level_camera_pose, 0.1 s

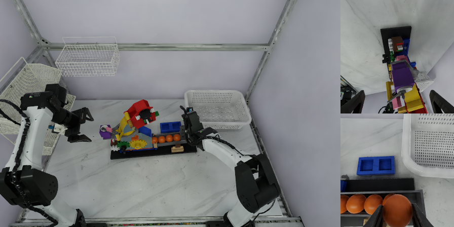R 99 757 537, -7 73 68, 100 1 10, 39. L -327 635 448, 37 90 23, -10 -21 97, 89. Camera 891, 1 76 65, 100 -1 0
R525689384493573568600501510039 L418659362537590523490479597089

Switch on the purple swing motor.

R525689384493573568600501510036 L421662361541590518484488598090
